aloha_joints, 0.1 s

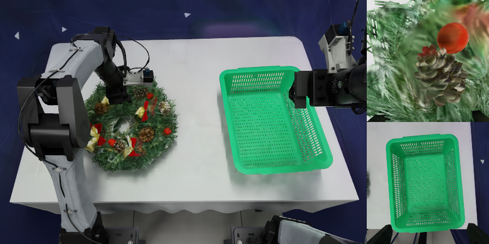R joints -13 78 97 -84 -7 -11, 278 -272 307, 44 2 -90, 0 -100 -2, 92. L joints -1 128 103 -62 12 82, 441 185 51, 5 -21 -98, -99 -11 -3, 73. Camera -4 3 747, 44 0 -90, 0 -100 0
[-0.020, 2.227, 1.789, -1.075, 0.212, 1.432, 0.79, -0.223, 1.358, 1.690, -1.461, -0.115, -0.196, 1.00]

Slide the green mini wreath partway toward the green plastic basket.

[-0.164, 2.295, 1.858, -1.130, 0.251, 1.597, 0.73, -0.223, 1.358, 1.690, -1.461, -0.115, -0.196, 1.00]
